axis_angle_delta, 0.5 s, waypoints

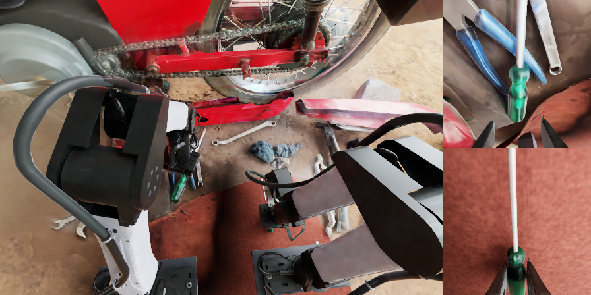R 136 -156 31, 1 0 -100, -1 -100 -1, 19. L 285 118 91, -23 7 -97, -34 -94 1, 44. Camera 72 43 703, 44 -9 -90, -9 -99 6

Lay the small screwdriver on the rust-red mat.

right position: -0.4 -0.2 -0.7; rotation: -0.55 0.64 -0.54 1.7; gripper: 1.2
left position: 1.1 -0.4 -1.1; rotation: -0.03 -0.71 -0.70 1.4; gripper: 4.4
